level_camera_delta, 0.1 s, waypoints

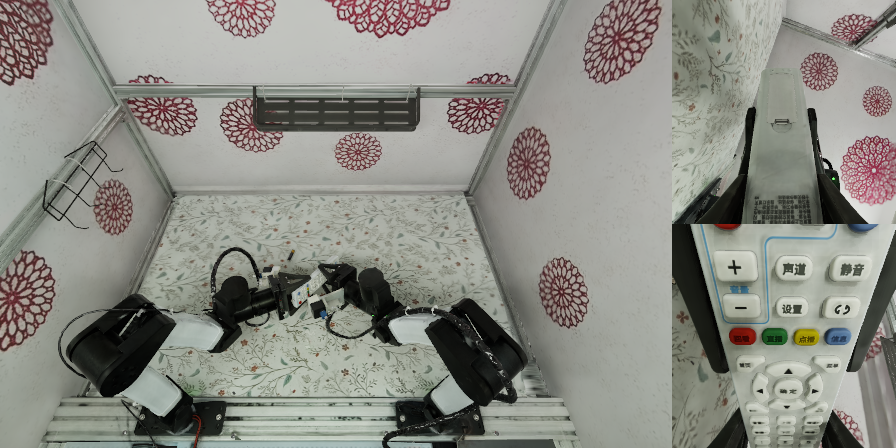R -33 751 441, -75 25 62, -5 -94 32, 49. L -77 738 399, 90 11 42, -4 -94 33, 49. Camera 887, 0 77 64, 100 0 0

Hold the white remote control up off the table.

R500499500500500500527 L500500499500500500457
